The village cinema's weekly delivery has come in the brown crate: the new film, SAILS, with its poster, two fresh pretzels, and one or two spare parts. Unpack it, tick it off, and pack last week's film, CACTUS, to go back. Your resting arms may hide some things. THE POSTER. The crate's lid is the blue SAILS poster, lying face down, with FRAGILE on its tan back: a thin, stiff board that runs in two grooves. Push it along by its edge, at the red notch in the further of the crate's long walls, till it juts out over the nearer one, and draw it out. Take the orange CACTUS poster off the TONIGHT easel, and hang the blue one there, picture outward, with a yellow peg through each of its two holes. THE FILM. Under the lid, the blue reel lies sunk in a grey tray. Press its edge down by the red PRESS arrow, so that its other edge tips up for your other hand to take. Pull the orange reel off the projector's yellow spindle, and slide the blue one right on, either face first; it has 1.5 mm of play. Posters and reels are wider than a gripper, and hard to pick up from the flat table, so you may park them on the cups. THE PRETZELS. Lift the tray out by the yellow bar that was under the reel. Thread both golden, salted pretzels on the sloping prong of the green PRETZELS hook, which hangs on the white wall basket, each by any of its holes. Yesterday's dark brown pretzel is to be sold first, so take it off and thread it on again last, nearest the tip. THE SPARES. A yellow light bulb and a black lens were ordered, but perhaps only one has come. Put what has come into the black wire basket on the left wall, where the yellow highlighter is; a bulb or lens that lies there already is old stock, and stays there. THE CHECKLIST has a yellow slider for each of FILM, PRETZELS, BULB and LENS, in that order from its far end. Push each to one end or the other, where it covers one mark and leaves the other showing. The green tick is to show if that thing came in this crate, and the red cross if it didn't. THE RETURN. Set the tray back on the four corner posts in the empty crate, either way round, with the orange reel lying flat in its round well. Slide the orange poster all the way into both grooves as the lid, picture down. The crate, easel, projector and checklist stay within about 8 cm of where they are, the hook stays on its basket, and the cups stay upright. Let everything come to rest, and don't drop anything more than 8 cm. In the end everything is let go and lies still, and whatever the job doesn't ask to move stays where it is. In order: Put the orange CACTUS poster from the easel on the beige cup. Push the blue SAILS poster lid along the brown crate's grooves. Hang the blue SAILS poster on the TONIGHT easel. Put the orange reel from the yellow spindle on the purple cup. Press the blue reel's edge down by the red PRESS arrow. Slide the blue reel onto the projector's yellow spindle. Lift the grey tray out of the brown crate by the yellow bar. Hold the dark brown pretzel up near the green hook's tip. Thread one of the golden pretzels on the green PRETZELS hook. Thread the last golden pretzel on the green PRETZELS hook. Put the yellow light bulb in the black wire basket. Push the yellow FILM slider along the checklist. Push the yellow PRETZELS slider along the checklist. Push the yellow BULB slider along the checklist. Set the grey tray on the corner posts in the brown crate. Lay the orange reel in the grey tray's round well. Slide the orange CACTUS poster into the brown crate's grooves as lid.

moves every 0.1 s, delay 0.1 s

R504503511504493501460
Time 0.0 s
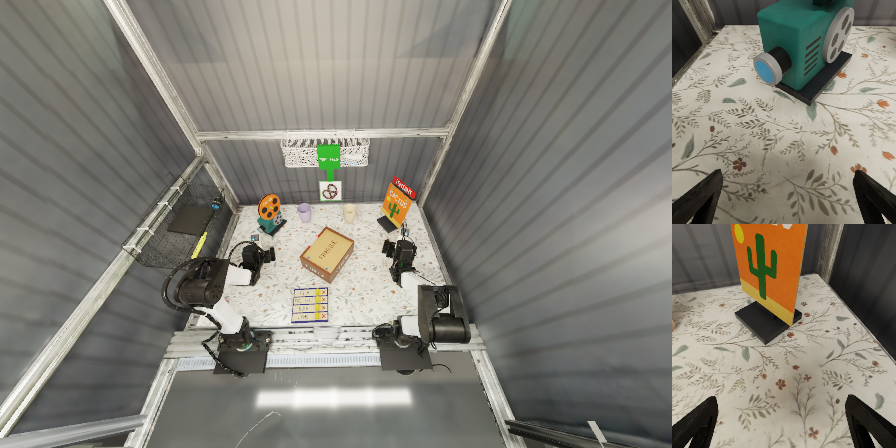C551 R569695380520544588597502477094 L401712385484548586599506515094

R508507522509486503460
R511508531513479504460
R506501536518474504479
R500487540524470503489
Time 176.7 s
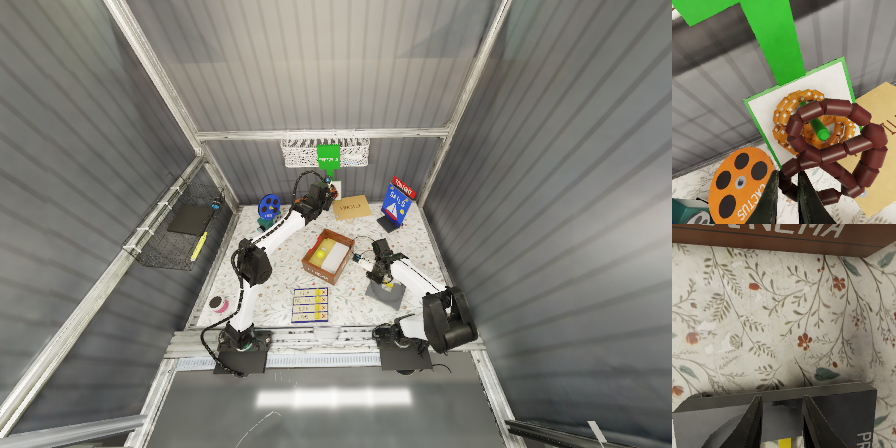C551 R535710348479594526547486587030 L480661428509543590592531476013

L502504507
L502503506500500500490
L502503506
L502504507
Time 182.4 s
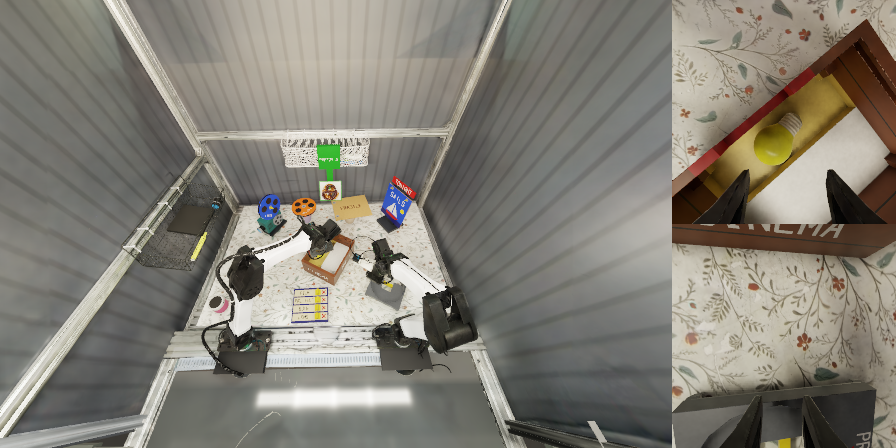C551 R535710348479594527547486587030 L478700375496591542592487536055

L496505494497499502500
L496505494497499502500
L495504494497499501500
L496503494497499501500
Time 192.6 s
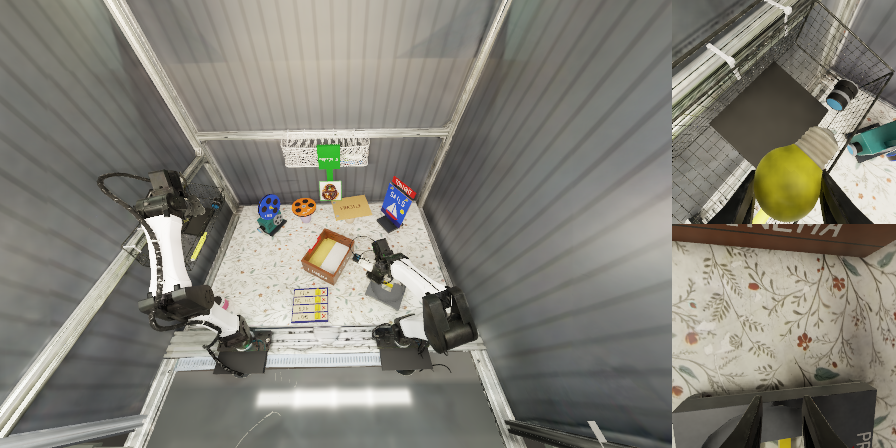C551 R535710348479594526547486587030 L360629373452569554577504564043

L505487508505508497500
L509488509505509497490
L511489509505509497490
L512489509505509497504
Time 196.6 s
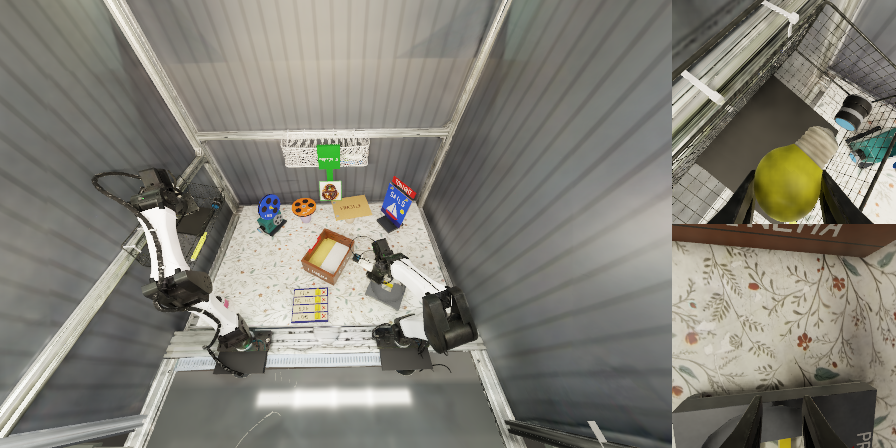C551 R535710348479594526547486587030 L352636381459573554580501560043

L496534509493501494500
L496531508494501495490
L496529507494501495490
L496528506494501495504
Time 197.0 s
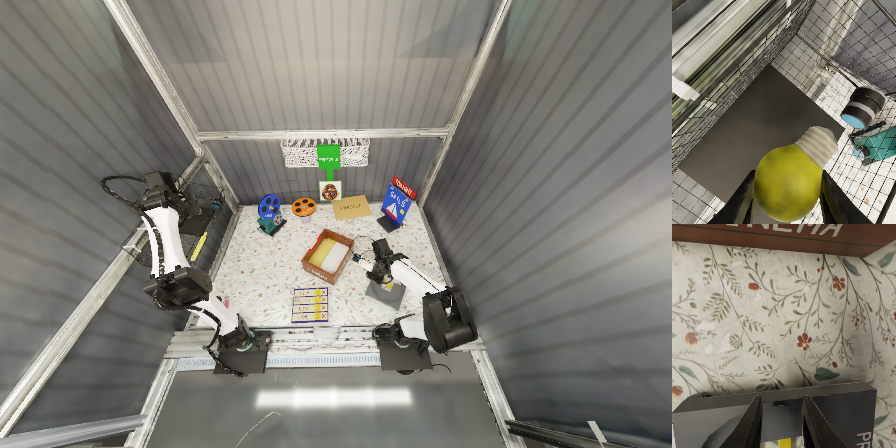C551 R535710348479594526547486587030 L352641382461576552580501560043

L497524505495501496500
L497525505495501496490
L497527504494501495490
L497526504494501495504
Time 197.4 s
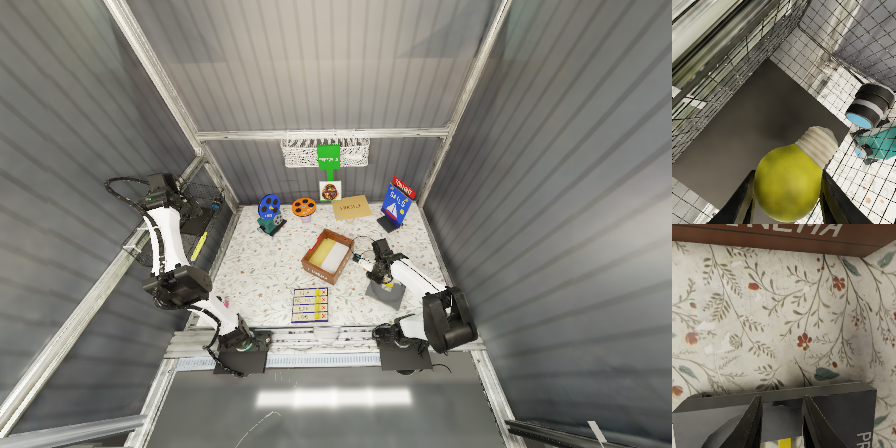C551 R535710348479594526547486587030 L351643382462577551580501560043

L497524504495501495500
L498523504495501496490
L499521504495501496490
L499520504495501496504
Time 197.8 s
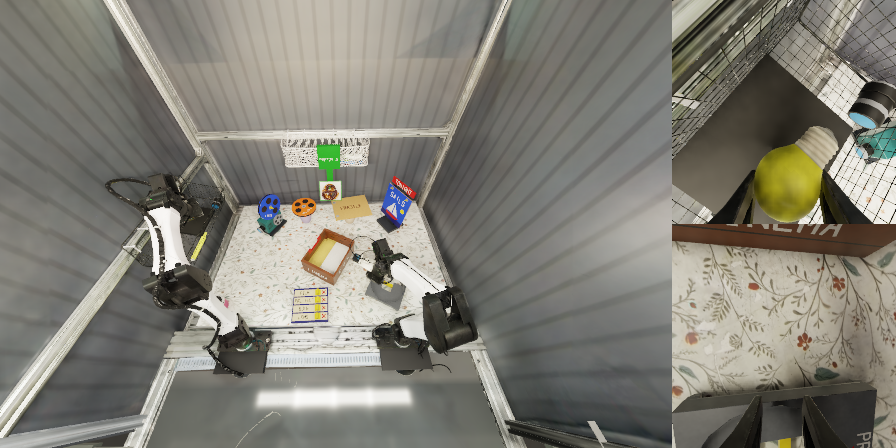C551 R535710348479594526547486587030 L351645382462578550580501560043

L499519503496501496500
L499519503496501496490
L499516502496501497490
L499511501497501498504
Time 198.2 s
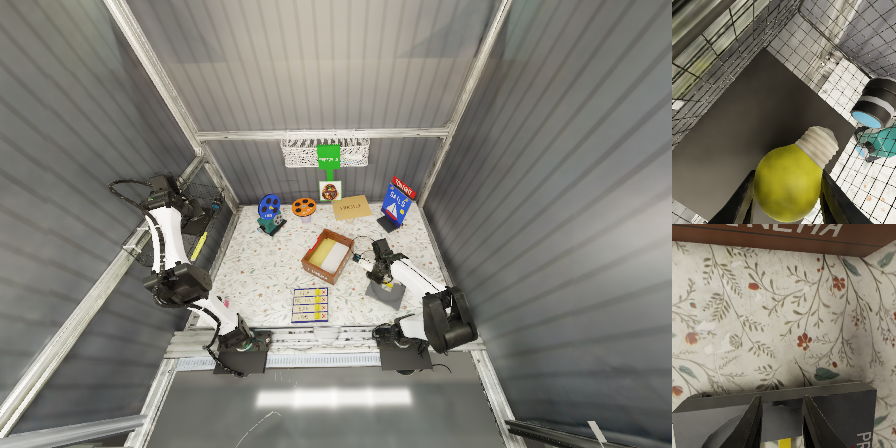C551 R535710348479594526547486587030 L351648383464580549580500559043

L500505500
L500501499499500500490
hold
L500500498499500500504
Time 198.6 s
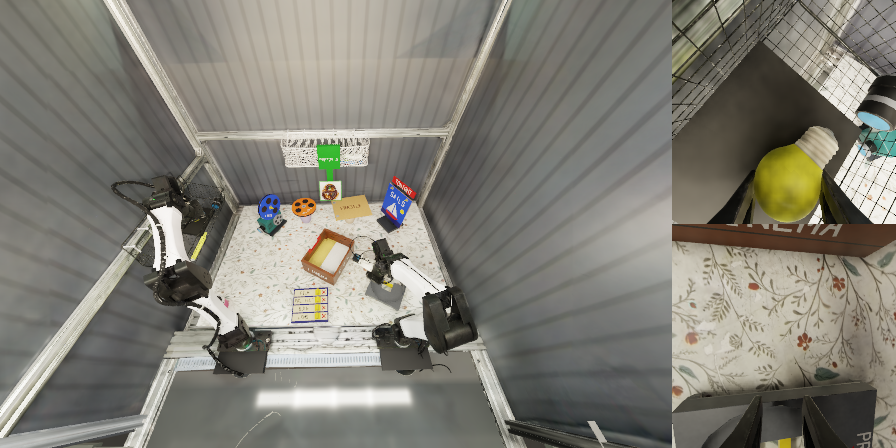C551 R535710348479594526547486587030 L350649384465581548581500559043

hold
L501500498499500500490
hold
L501500499500500500504
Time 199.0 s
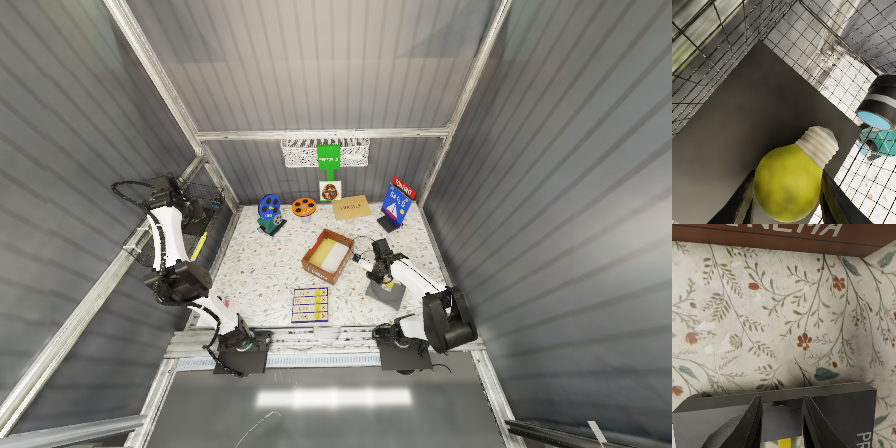C551 R535710348479594526547486587030 L351649384465581548581500559043

hold
hold
L500500500500500500514
L500499500500500500514
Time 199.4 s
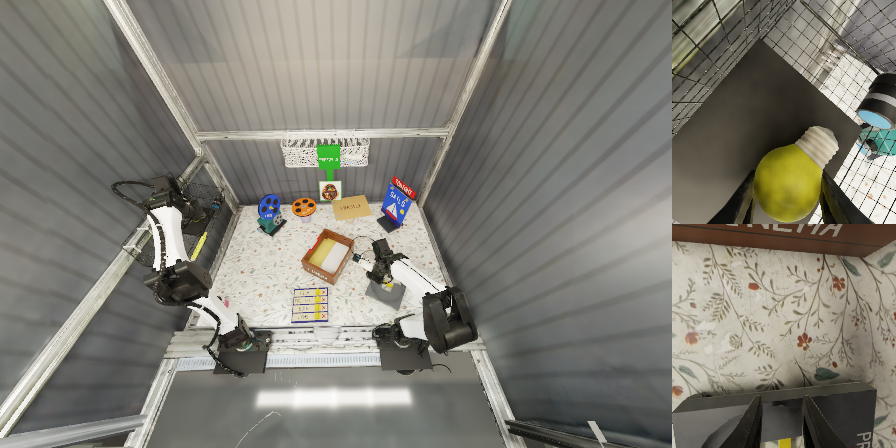C551 R535710348479594526547486587030 L351650384465581548581500559047

L501493497501500501510
L502487495501500502500
L502481494502500503500
L503475493503500504500
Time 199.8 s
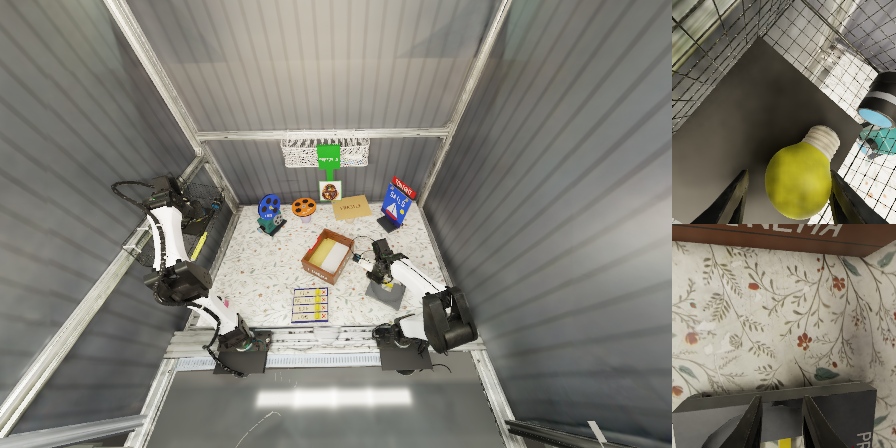C551 R535710348479594526547486587030 L351649383465581547581500559056

L503463492506500506500
L504454490507500508500
L505441492511502511500
L508432494514505514500
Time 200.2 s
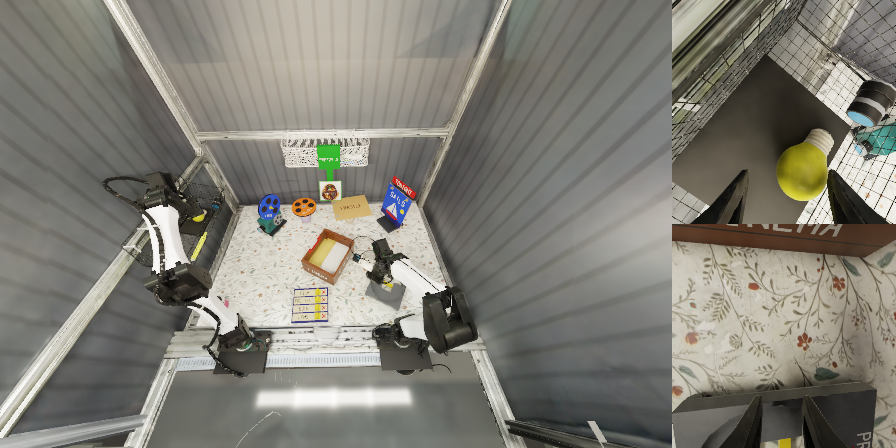C551 R535710348479594526547486587030 L351640382462577552581501558056

L522453490509508512500
L534475485504511509500
L541492482500512506500
L539500485499514506460
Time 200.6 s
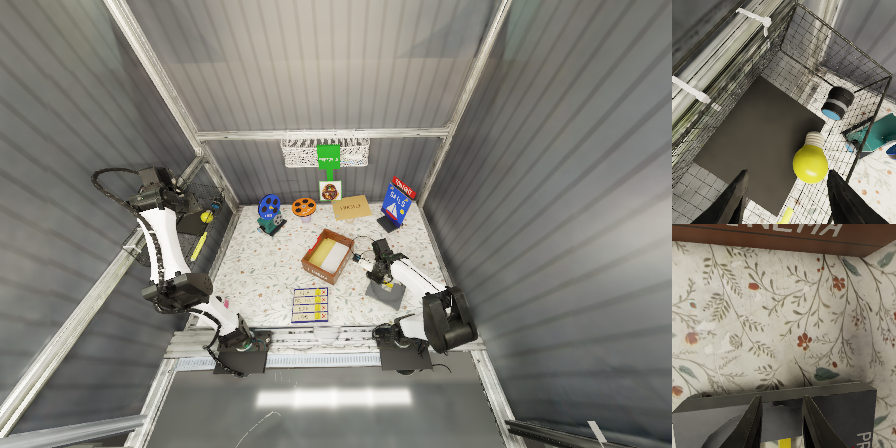C551 R535710348479594526547486587030 L360633378463573558587505549056

L537503489498515506460
L536505491498516507462
L538505492498516507483
L539506490498517507500
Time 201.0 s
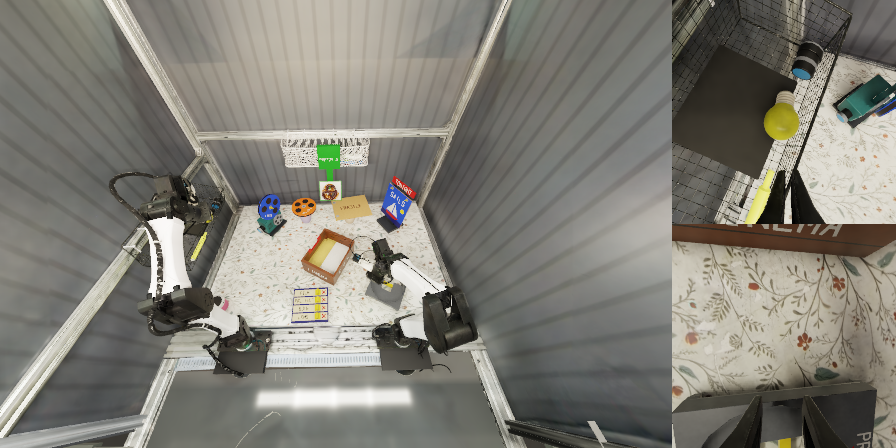C551 R535710348479594526547486587030 L372638373470576557593511534000

L537504490498516507500
L535505488498515507500
L535507488497515507500
L534510487496515507500
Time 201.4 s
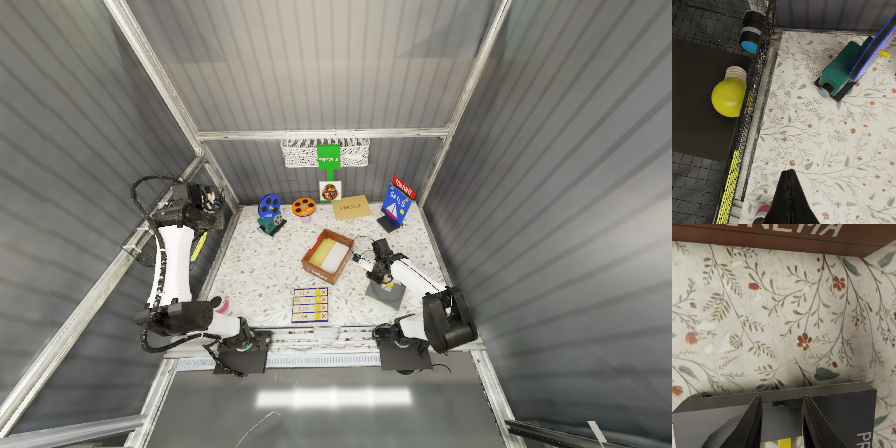C551 R535710348479594526547486587030 L385643369478579557597516515000

L534511486496514507500
L534513484495514506500
L532512483495513506500
L533512484495513505500
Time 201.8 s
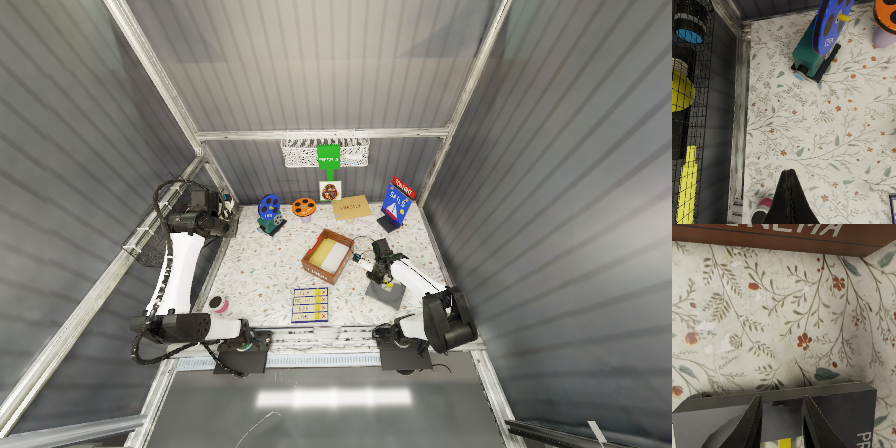C551 R535710348479594526547486587030 L398648365484582556598521497000

L535513484495513504500
L536514485495513504500
L536514484495513504500
L535514484495513504500
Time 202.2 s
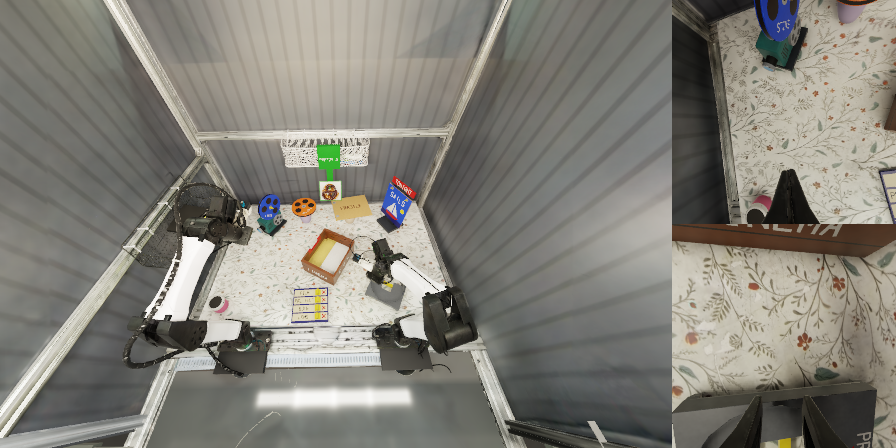C551 R535710348479594526547486587030 L411653362491585552595523478000

L533514484495513504500
L532516483494514504500
L531517481493515505500
L526516483494514505500
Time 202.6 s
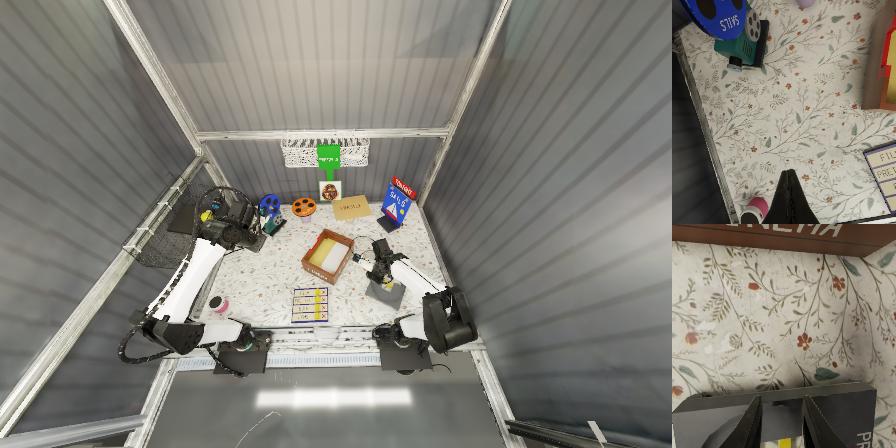C551 R535710348479594526547486587030 L423659357498588547589523461000

L526518482493515505500
L527522482492517506500
L522519485493514505500
L523522484491516505500
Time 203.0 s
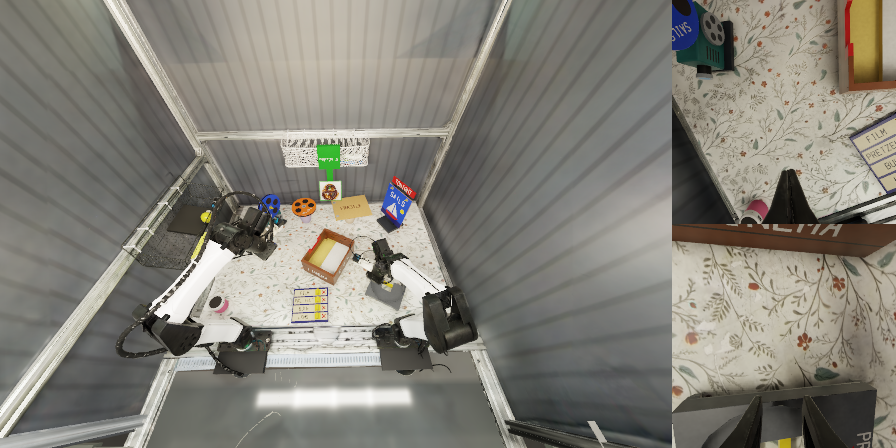C551 R535710348479594526547486587030 L432663353502591542579524444000

L525525482490518505500
L521521484491515504500
L523523483491517505500
L526524482490519505500
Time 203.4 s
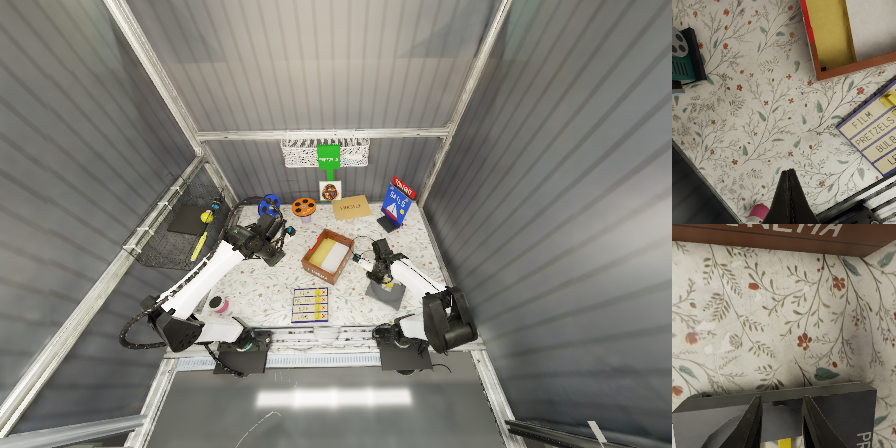C551 R535710348479594526547486587030 L439669349504594535569523431000

L521521484492516504500
L523523483491517504500
L525524482491519504500
L522519485492516503500
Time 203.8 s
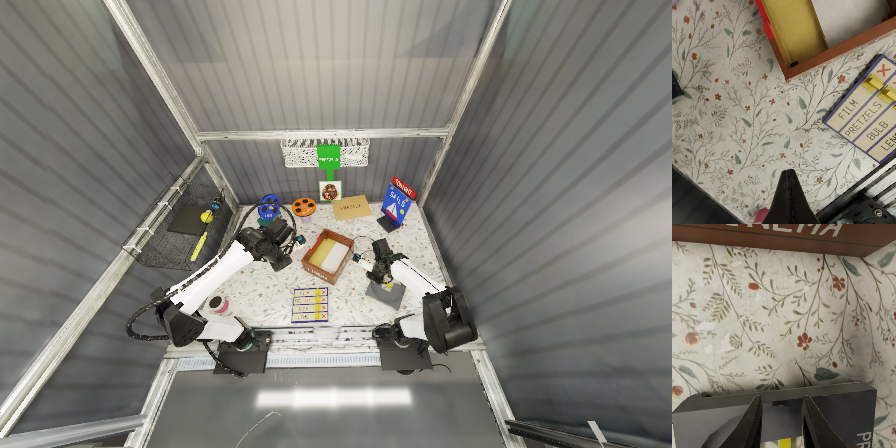C551 R535710348479594526547486587030 L446675345506596527554520418000

L525523483491518504500
L526524482491519504500
L522519484492516503500
L524522483491516504500
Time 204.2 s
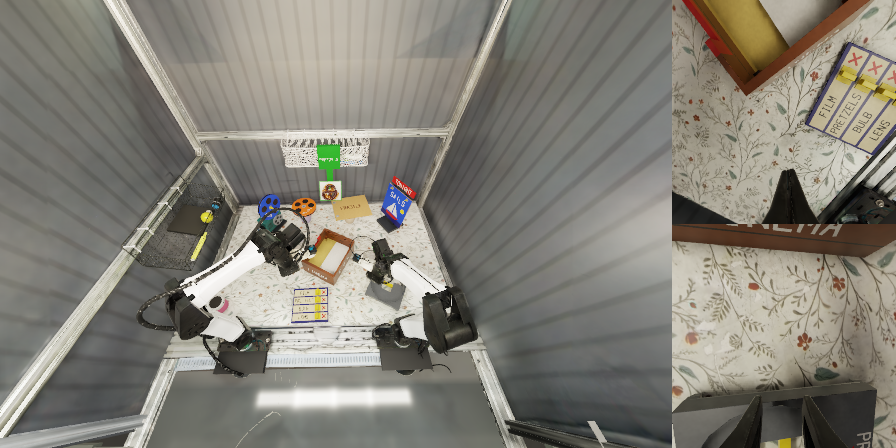C551 R535710348479594526547486587030 L454681340506598517536514408000

L525524482491517504500
L531528479490520505500
L534529478489522505500
L523519485492515503500
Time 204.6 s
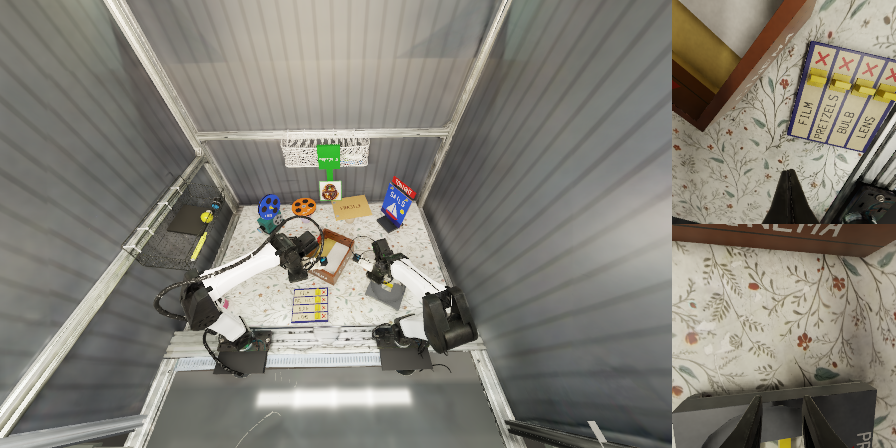C551 R535710348479594526547486587030 L462690335502600507518506402000

L517518490495511502500
L513517494497508500500
L512521493497508500500
L508521492496506501500
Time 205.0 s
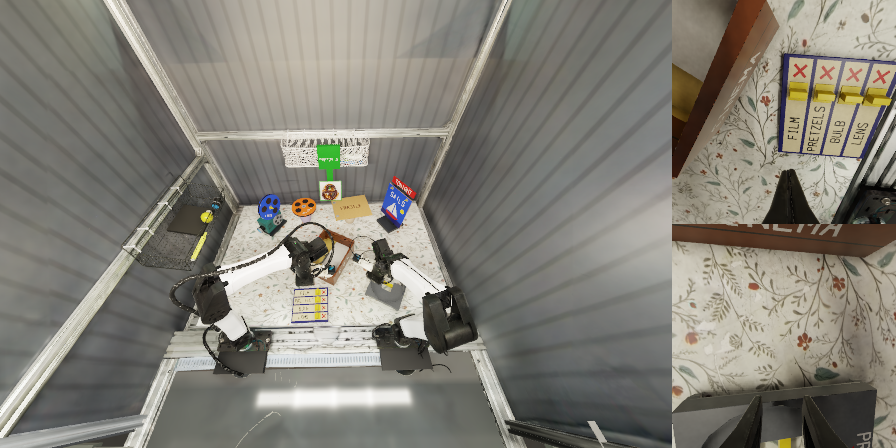C551 R535710348479594526547486587030 L467695333501600504508504400000

L504521492496504502500
L502518493497502501500
L501517493497502501500
L500516493497501501500
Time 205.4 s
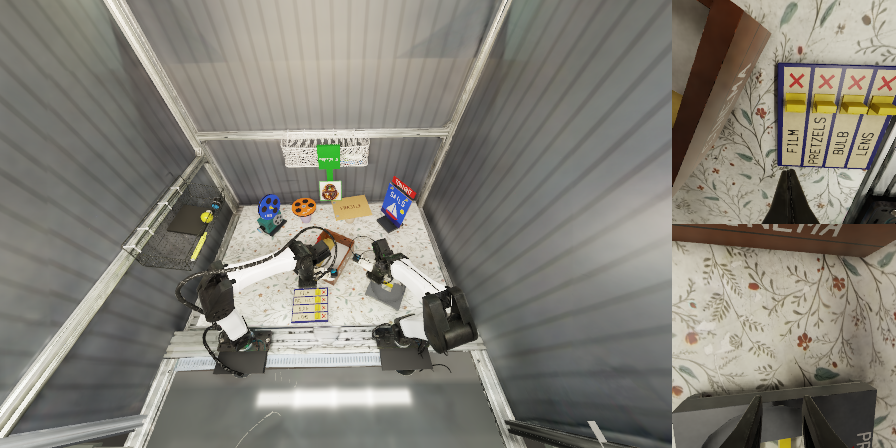C551 R535710348479594526547486587030 L468700333501600503506503400000

L500515494497501501500
L500515493497501501500
L500515493497501502500
L499514493497501502500
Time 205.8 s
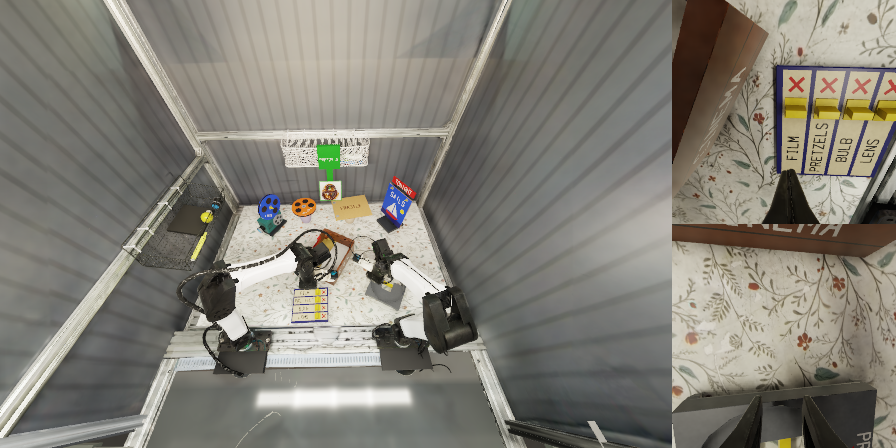C551 R535710348479594526547486587030 L468703333502600503506502400000

L499511493497501502500
L498508493497501502500
L498506493497501502500
L498506492497501502500
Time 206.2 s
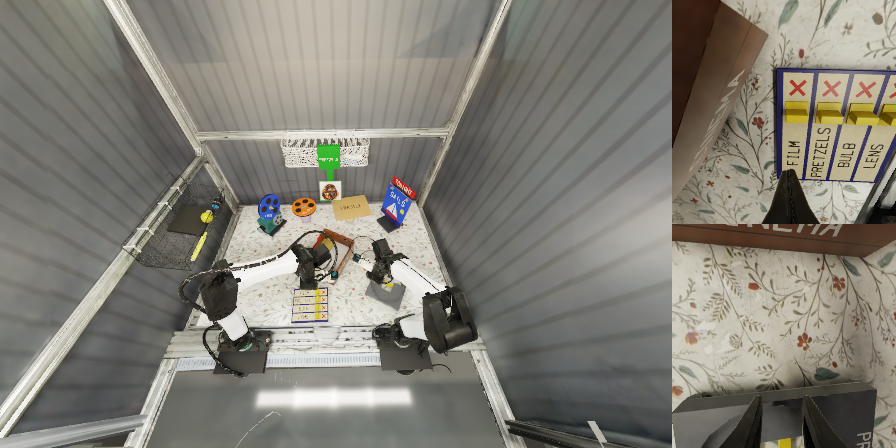C551 R535710348479594526547486587030 L469705333502600503505503400000

L498506492497501502500
L497506492497501502500
L497505493497500502500
L498503495
L499502497
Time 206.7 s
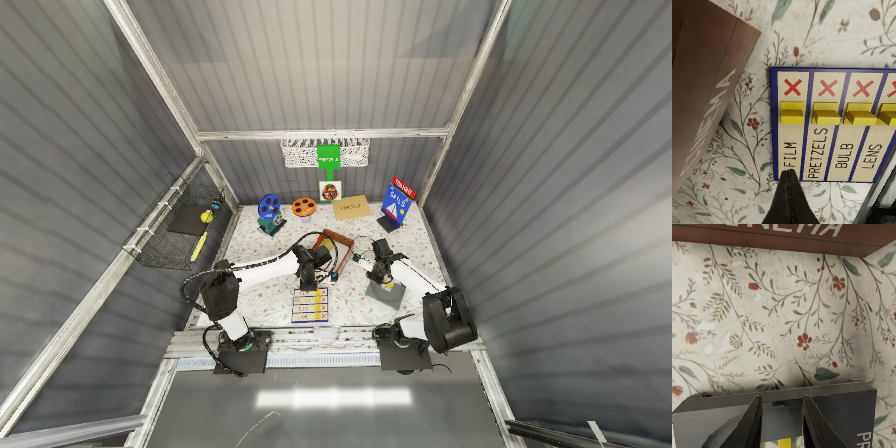C551 R535710348479594526547486587030 L469706332501600501505501400000

L498501497
L498500498
L498500499
hold
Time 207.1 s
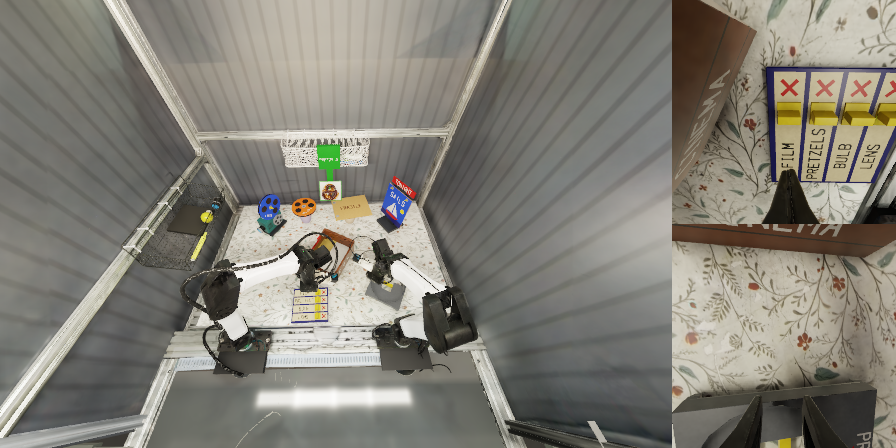C551 R535710348479594526547486587030 L468706332500600500505500400000

hold
hold
hold
L500512500
L500524500
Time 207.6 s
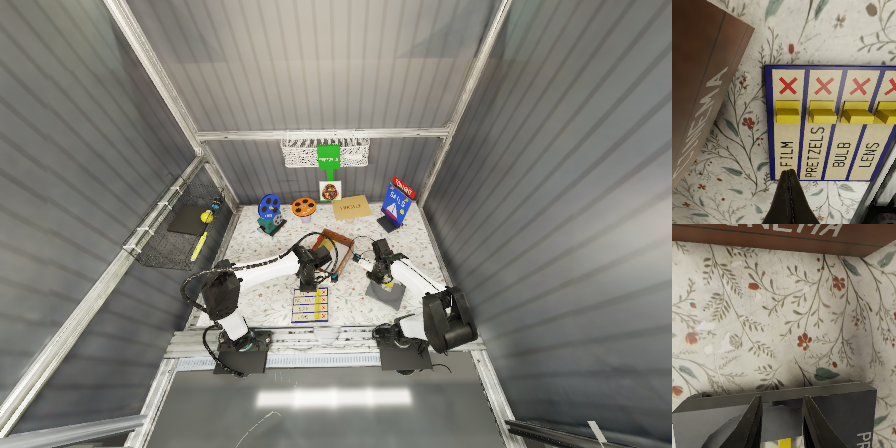C551 R535710348479594526547486587030 L468707331500600500505500400000

L501529501
L504528503
L509521506503500497500
L511518507503500496500
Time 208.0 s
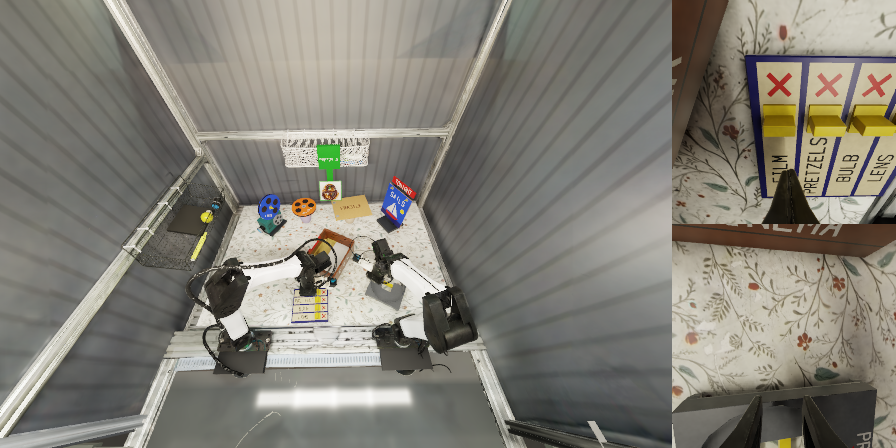C551 R535710348479594526547486587030 L466716330497600498505498400000

L516511507503500496500
L519506506503500497500
L523502505502500497500
L525498507503500497500
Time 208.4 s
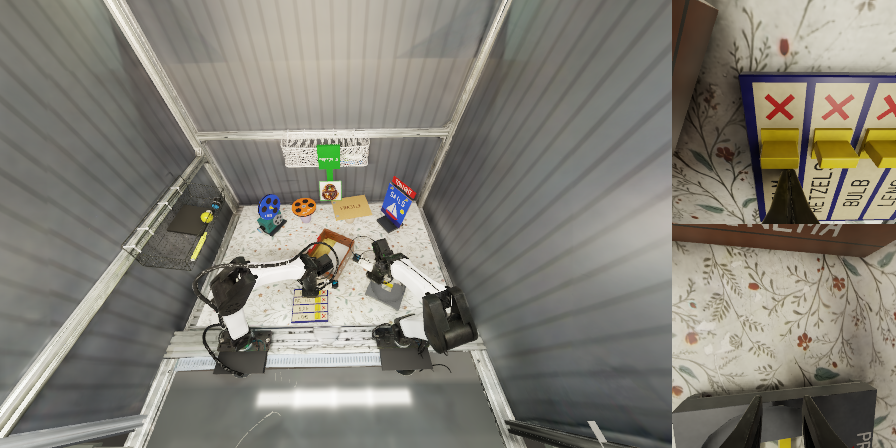C551 R535710348479594526547486587030 L469720329497600498504498400000

L527495509503499496500
L525495508503499497500
L525495508502499497500
L524496507502499497500
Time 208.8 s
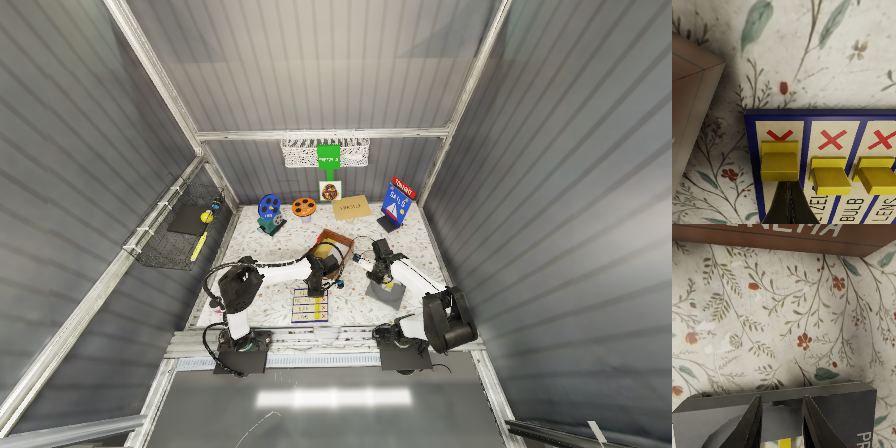C551 R535710348479594526547486587030 L475720330497600498504498400000

L519496506502499497500
L513496505502500497500
L507487505503500496500
L501478505503500496500
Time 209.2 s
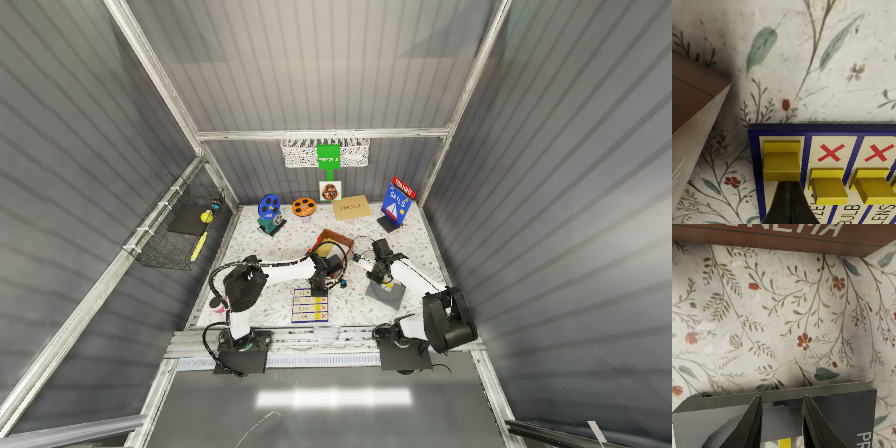C551 R535710348479594526547486587030 L476720330497600498505498400000

L494476498503501496500
L488473492503501496500
L481477483503501496500
L478484476
L484497481
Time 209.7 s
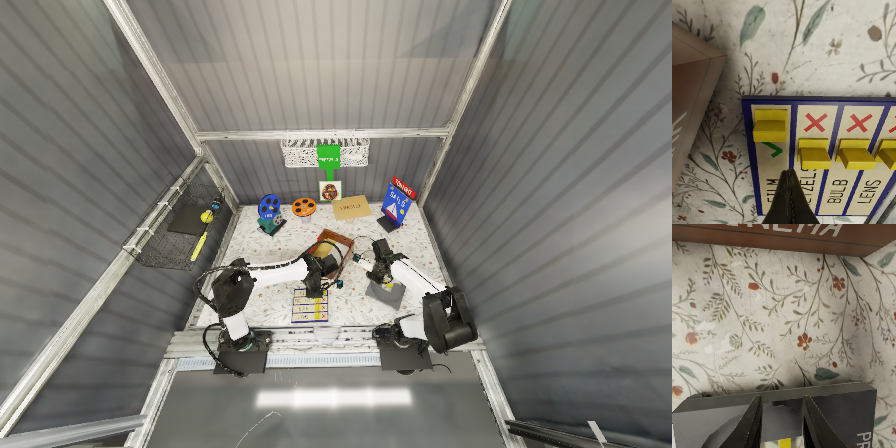C551 R535710348479594526547486587030 L471714326498600499504499400000

L493505490
L502511499502499497500
L508513504503499496500
L516508505503499496500
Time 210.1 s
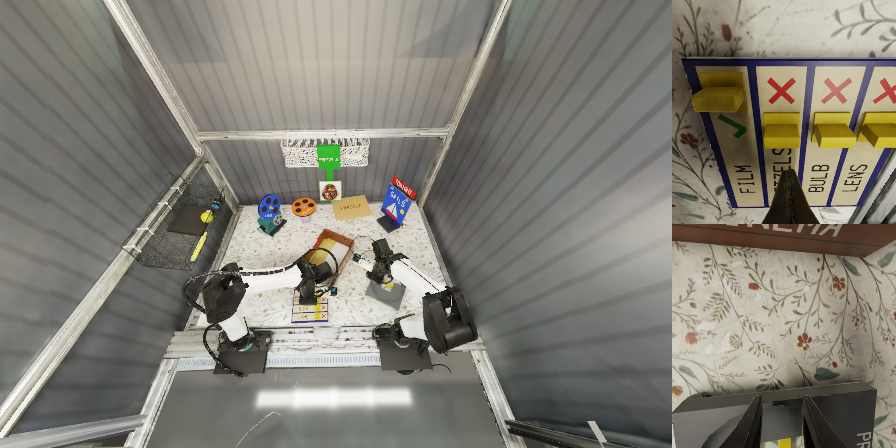C551 R535710348479594526547486587030 L467717322497600498504498400000

L520505505502500497500
L522502505502500497500
L526497507502499496500
L527494508503499496500
